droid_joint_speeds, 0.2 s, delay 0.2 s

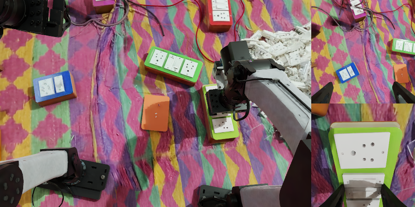R joints 16 92 55 -52 0 -1, 257 -154 53, 3 1 -100, 30 -95 0, 58. L joints 13 77 99 -83 6 11, 279 277 323, 50 1 -87, 0 -100 -1, 94. Camera 12 -6 704, 32 6 -94, 19 -98 0

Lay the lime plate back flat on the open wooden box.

[-0.01, 0.06, 0.04, -0.03, -0.02, -0.01, 0.47, 0.00, 0.00, 0.00, 0.00, 0.00, 0.00, 0.00]
